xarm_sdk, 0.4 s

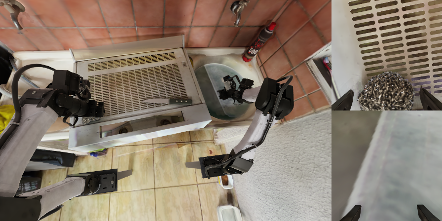R 475 -468 -89, 66 24 -71, 34 -94 0, 58. L 298 276 157, 25 -1 -97, -9 -100 -1, 92. Camera 47 9 722, 36 -9 -93, -12 -99 5
right.set_servo_cartesian([474.7, -467.7, -88.5, -179.6, -44.7, 19.3])
right.set_gripper_position(539)
left.set_servo_cartesian([297.6, 276.4, 156.9, -179.2, -14.6, -5.5])
left.set_gripper_position(850)

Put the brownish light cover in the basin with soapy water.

right.set_servo_cartesian([466.9, -463.9, -119.8, -178.8, -44.0, 18.8])
right.set_gripper_position(503)
left.set_servo_cartesian([293.3, 277.0, 145.1, -179.7, -13.6, -6.3])
